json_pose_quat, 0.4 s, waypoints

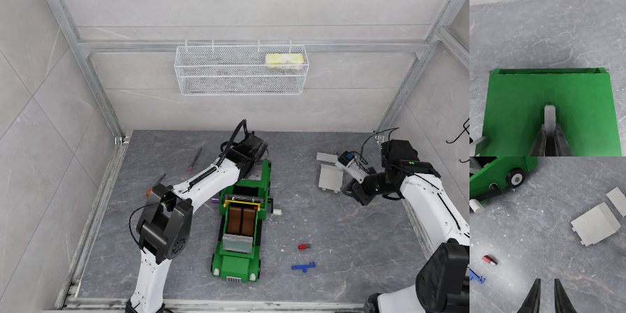R 339 -276 183, 38 35 -85, 68 -73 0, 16. L 452 25 137, 57 -8 -82, -14 -99 0, 10. Camera -111 65 899, 63 0 -78, 0 -100 0
{"right": {"position": [0.339, -0.276, 0.183], "rotation": [0.097, -0.896, -0.354, -0.252], "gripper": 0.016}, "left": {"position": [0.452, 0.025, 0.137], "rotation": [0.023, 0.951, -0.065, 0.301], "gripper": 0.010}}

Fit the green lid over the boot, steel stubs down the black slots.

{"right": {"gripper": 0.015}, "left": {"position": [0.451, 0.026, 0.131], "rotation": [0.018, 0.952, -0.067, 0.299], "gripper": 0.000}}
